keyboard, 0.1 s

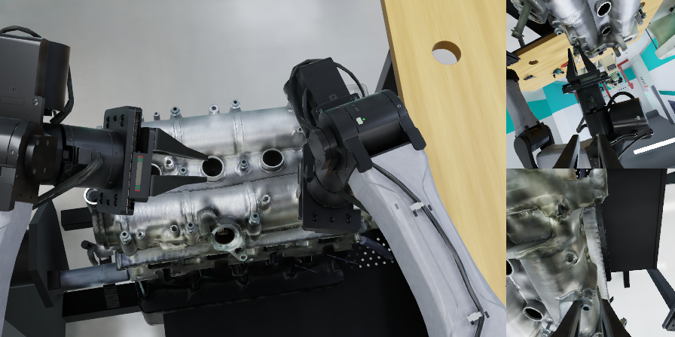R 93 771 318, -6 99 9, -3 9 -100, 21. L -53 616 299, 84 51 16, 7 -40 91, 19. Camera 987, 1 90 44, 100 -1 0

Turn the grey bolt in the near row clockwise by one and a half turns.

R> x1
